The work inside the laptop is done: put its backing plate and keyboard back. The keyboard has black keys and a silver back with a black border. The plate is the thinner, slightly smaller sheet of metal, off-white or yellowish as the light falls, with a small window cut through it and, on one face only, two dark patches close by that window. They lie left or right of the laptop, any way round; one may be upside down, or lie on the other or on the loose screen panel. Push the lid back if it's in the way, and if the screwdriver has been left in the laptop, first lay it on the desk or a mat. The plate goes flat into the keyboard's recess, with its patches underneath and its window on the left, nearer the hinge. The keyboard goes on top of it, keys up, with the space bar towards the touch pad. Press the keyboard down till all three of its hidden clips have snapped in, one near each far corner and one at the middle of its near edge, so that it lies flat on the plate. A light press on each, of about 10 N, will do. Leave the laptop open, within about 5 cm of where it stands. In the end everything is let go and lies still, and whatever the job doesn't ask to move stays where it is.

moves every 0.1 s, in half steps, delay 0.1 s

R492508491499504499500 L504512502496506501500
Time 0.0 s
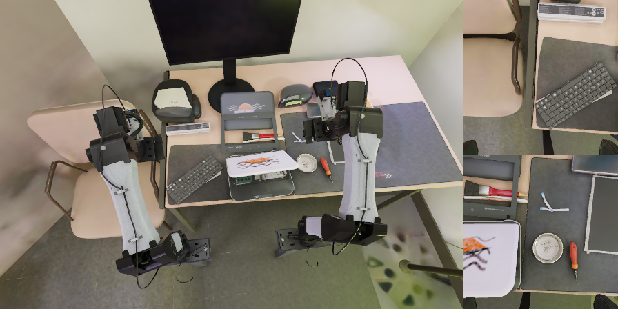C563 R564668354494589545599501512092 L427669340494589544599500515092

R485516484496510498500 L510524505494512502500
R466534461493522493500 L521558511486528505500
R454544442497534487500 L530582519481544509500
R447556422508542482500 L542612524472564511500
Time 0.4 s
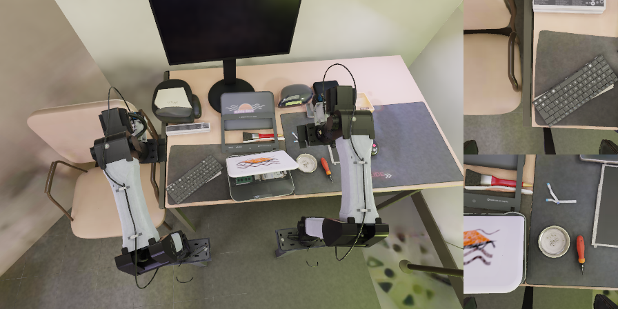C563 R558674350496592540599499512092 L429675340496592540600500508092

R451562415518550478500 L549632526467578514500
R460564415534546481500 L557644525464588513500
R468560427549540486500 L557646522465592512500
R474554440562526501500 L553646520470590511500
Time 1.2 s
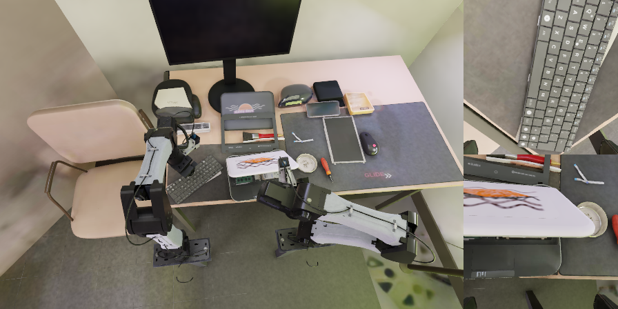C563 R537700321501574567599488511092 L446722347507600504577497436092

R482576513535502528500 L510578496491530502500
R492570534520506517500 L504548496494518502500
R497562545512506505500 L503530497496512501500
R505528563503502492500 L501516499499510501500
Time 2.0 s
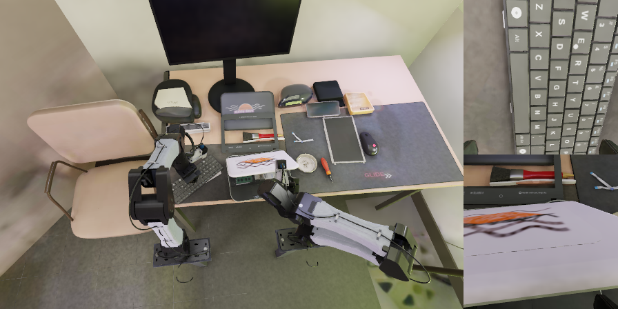C563 R533715335497566575600502503092 L448735347507600497567493426092

R470422575466480498500 L501504501501506501500
R469424583473484503500 L501504501501506501500
R470428590478488506500 L503504503501506501500
R473442596487490506500 L503504503
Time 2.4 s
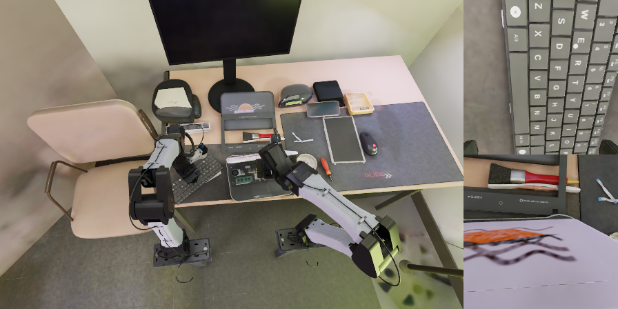C563 R531706347498581559600497508092 L448735346507600497567493426092

R475446605495492507500 L503504503
R478460605501494507500 L501504504
R481468608504496504500 L500504503
R484480608507496505500
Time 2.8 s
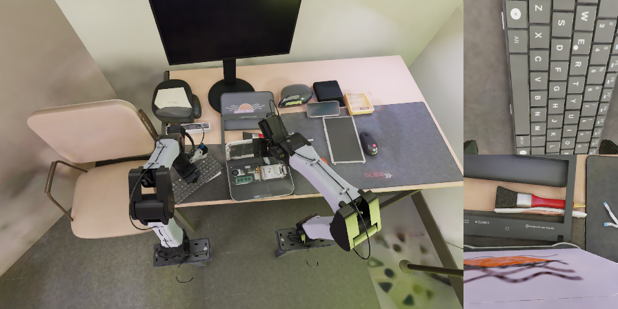C563 R528702363495585553599499510092 L448735347507600497567493426092

R485490612507498505500
R488498604508500503500
R490504597508500503500
R493504576507500502500
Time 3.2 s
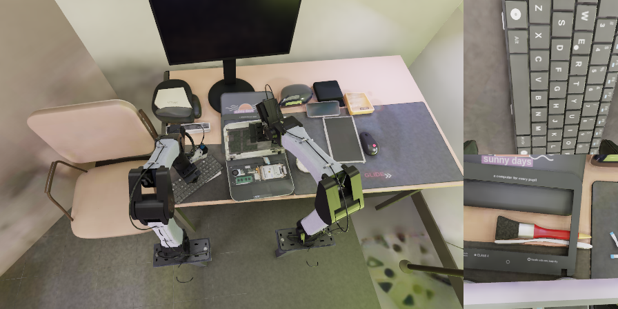C563 R526704379494585553599500511092 L448735347506600497566494425092

R495502561505500503500
R499494523505500503500
R503486495505500503500
R520480453501496504500
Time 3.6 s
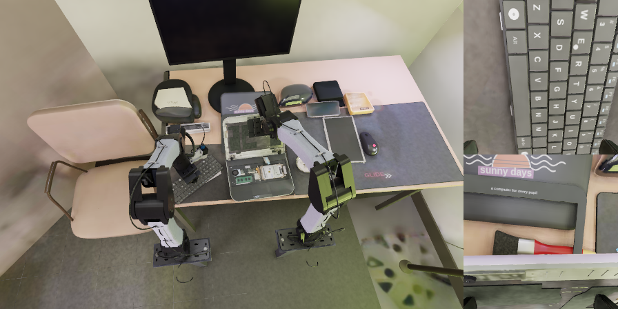C563 R525707385494585553599500511092 L448735347506600497565494424092

R533478417497490505500
R560472393485480510500
R581474386475472517500
R595480381471468534500
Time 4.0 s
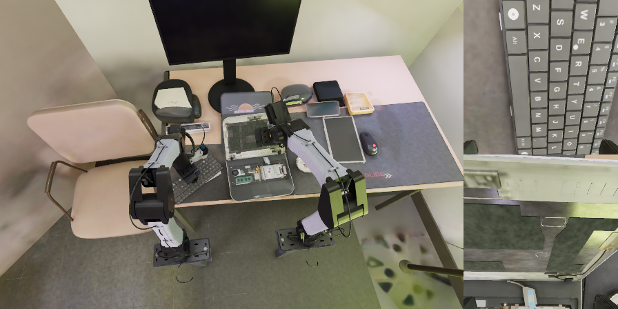C563 R533706371490589545599503515092 L448735347506600497565494424092

R591484377470464548500
R575480380483474566500
R558474393497486578500
R536466417514500576500
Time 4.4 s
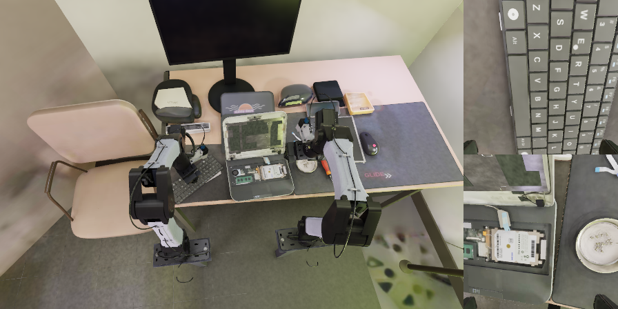C563 R555705349468592524595529513092 L448735347506600497565494424092

R522462443526510568500
R505464472531508550500
R498470489528506534500
R492476499523500520500
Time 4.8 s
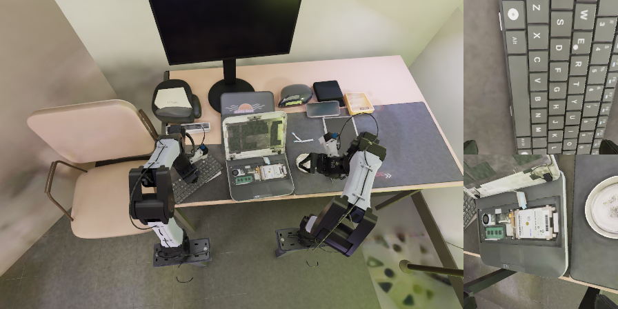C563 R562702338444576531581558505092 L448735347506600497565494424092

R491482502515498511500
R491486502511498506500
R493490501507500505500
R494490500507500505500
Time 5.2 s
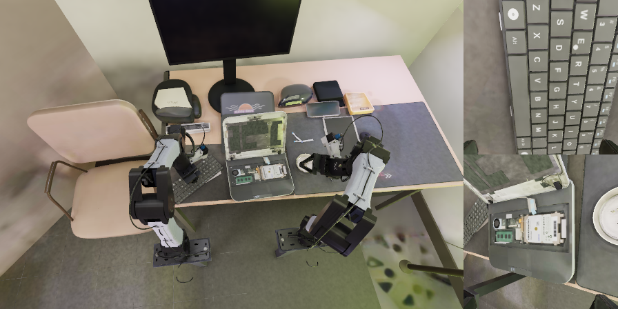C563 R561700338440572535578561509092 L448735347506600497565494424092

R494492500505500503500
R494492500505500503500
R496492498505502503500
R494492500505502503500
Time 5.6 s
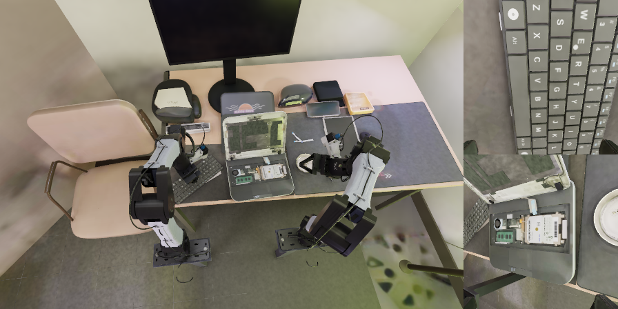C563 R561700338440571535578562509092 L448735347506600497565494424092

R494492500505502503500
R496492498
R496494498
R496494498
R494492500
R496492501
R497492500
R497492500
R496492501
R496492501
R496492501
R496492501
R497492500
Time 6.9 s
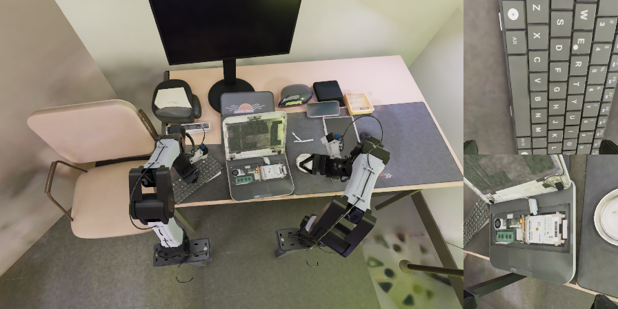C563 R561700338440571536578561510092 L448735347506600497565494424092

R497494500
hold
hold
hold
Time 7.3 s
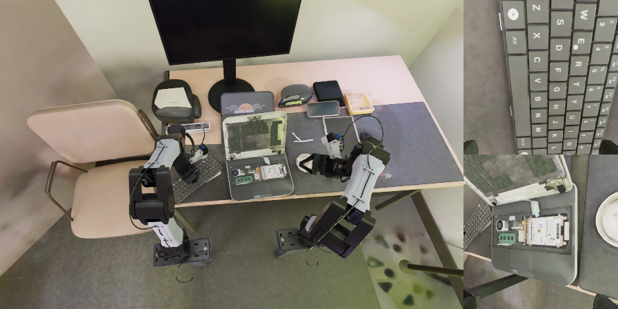C563 R561699338439570537578562510092 L448735347506600497565494424092

L501504499497500500500
L500510497
L502512496494500500500
L500514494494500500500
L500514494493500498500
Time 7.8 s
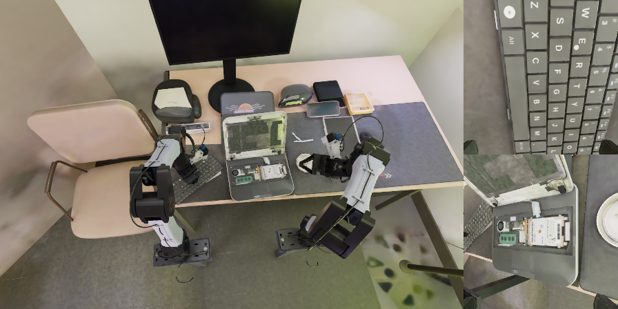C563 R561699338439570538578562510092 L448737346506600495565492424092

L500514494493500498500
L500514494494500500500
L500512494494500500500
L500512494494500500500
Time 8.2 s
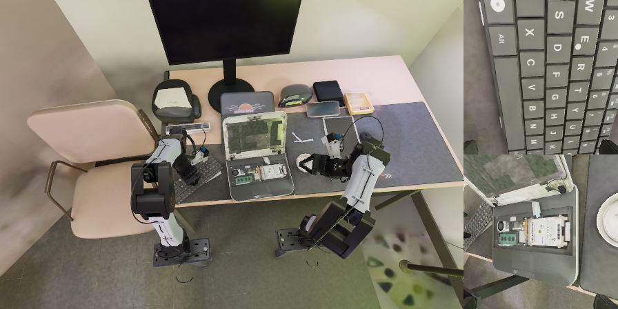C563 R561699338439570538578562510092 L448740345506599491565490425092

L500514494492500499500
L500514494492500499500
L500514494494500500500
L500500500500500500500
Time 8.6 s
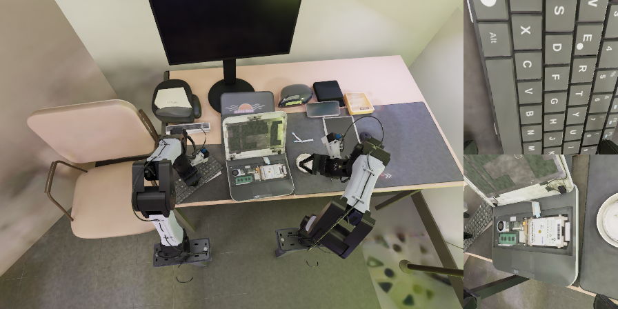C563 R561699338439570538578562510092 L448741345506599489565488425092

hold
L500498500
L500496500
L500494500
L500492500
L500492500
L500490500
L500488500
L500486500
L501484501
L501482501
L501482501
L501482504
L500482506
L500482506
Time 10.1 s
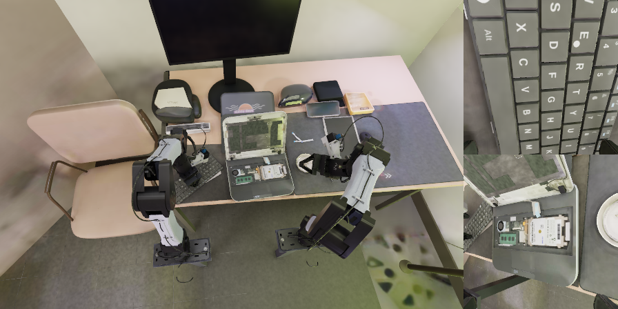C563 R561699338439570538578562510092 L448741344506599488565487425092

L506484500
L509484495504500499500
L513484488
L517488483
L514486485
L513490488
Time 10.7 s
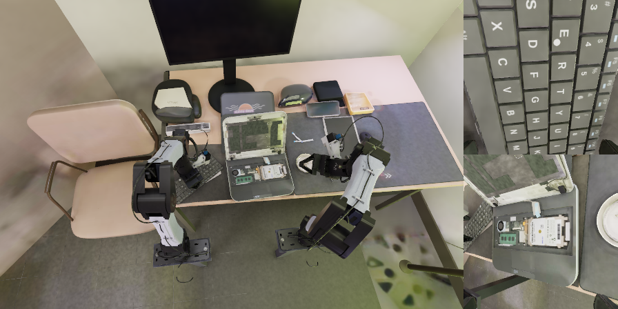C563 R561699338439570538578562510092 L450741342505599488564487424092

L513490488506498498500
L515490487
L513492488508498501500
L510492494511498504500
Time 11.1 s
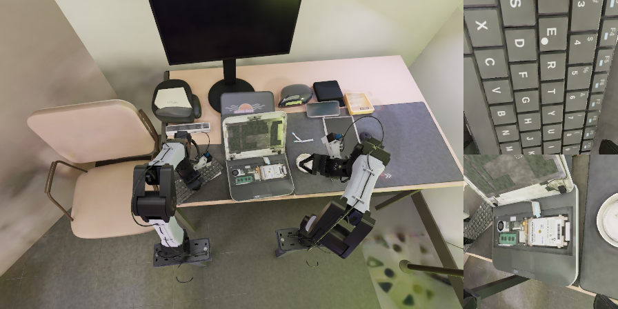C563 R561699338439570538578562510092 L451741340505599489564489424092

L509494495512498505500
L504496496512498508500
L503494497512496508500
L503494497511496506500
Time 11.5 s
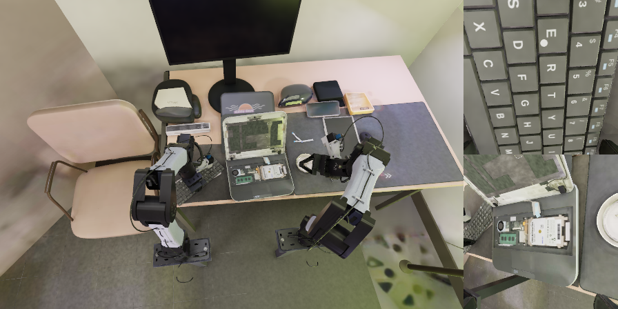C563 R561699338439570538578562510092 L451742340500600495564496423092

L503492497508496503500
L503492497
L503492497
L503492497
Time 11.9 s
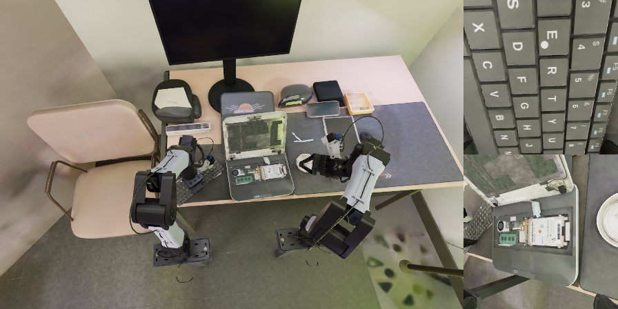C563 R561699338439570538578562510092 L452742340498600498564500423092

L500500500500500500500
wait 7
L500500500500500500492
L500500500500500500492
L500500500500500500484
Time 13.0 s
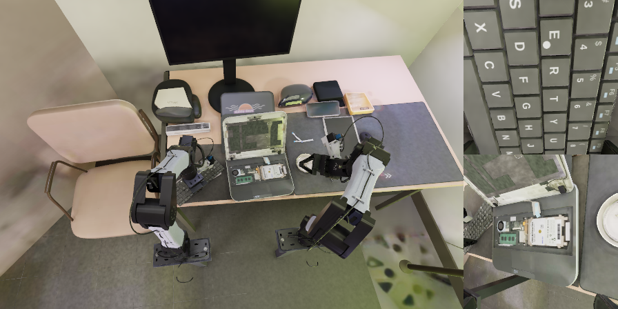C563 R561699338439570538578562510092 L452743340498600498564500423090

L500500500500500500492
L500500500500500500492
L500500500500500500492
hold
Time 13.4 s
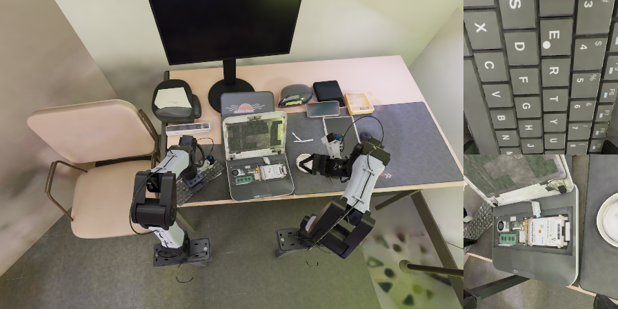C563 R561699338439570538578562510092 L452743340498600498564500423090

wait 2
L500494503503500500490
L498488504504500499490
L495466510507500499490
L493444514510500499490
L489412521510498499490
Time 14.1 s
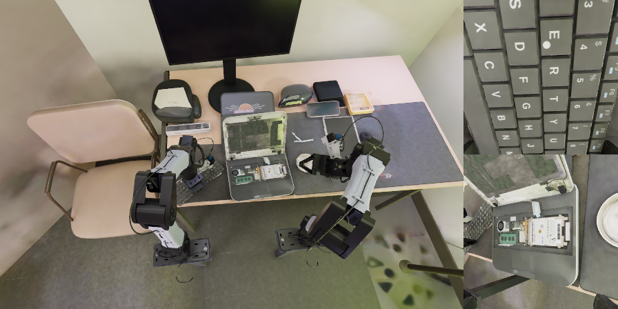C563 R561699338439570538578562510092 L451742339497600497564499423090

L485384535513496499490
L483382550516480500490
L481392551513468499490
L485424553511444501490
